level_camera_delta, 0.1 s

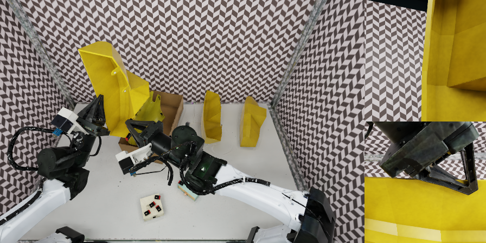R -145 455 369, -83 -10 54, 8 -100 -6, 13. L -226 397 414, 39 -65 66, 89 9 -44, 3. Camera 870, 0 77 64, 100 0 0

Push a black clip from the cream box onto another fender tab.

R496503493500496499514 L501502502499500501497
